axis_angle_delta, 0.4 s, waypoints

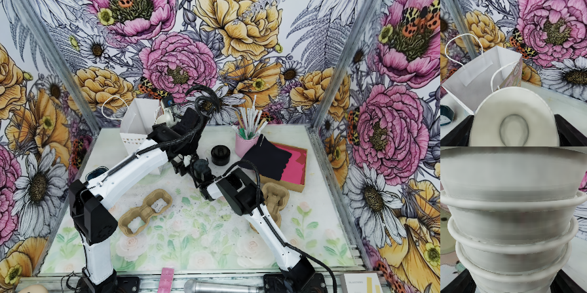R 518 121 67, 74 67 3, 67 -74 1, 76. L 450 109 330, 83 44 -34, 46 -89 -4, 86. Camera -135 -59 896, 64 -1 -77, -2 -100 0

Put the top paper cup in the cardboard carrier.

right position: 0.1 0.0 -0.5; rotation: 0.89 -0.40 -0.22 0.3; gripper: 7.4
left position: -6.6 1.0 -1.7; rotation: -0.41 0.40 -0.82 12.5; gripper: 8.4
